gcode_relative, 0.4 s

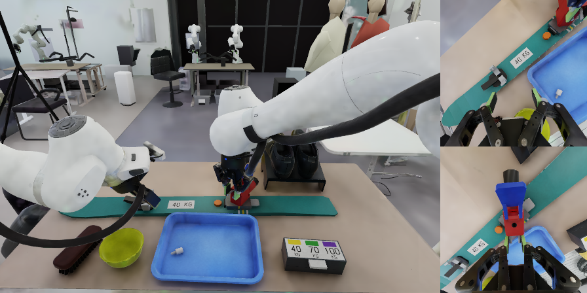R 521 -32 88, 0 1 -100, -61 -79 -1, 27. L 464 227 111, 44 -17 -88, -53 -84 -10, 82. Camera -99 1 590, 88 1 -47, 1 -100 0

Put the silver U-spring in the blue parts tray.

T1 G91 G1 X16.9 Y12.0 Z-0.1 A-0.2 B0.1 C-31.1 S0.0
